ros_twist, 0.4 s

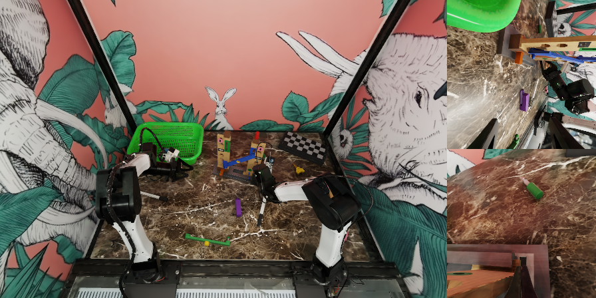R 416 -127 44, 79 0 -61, -20 -95 -26, 0. L 372 209 129, 19 -86 -47, 3 -47 88, 55. Camera -122 54 879, 64 0 -77, 1 -100 1

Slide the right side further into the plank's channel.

right_twist: {linear: {x: 0.001, y: 0.002, z: 0.001}, angular: {x: 0.00, y: 0.00, z: 0.00}}
right_gripper: {position: 0.000}
left_twist: {linear: {x: 0.000, y: 0.000, z: 0.000}, angular: {x: 0.00, y: 0.00, z: 0.00}}
left_gripper: {position: 0.056}
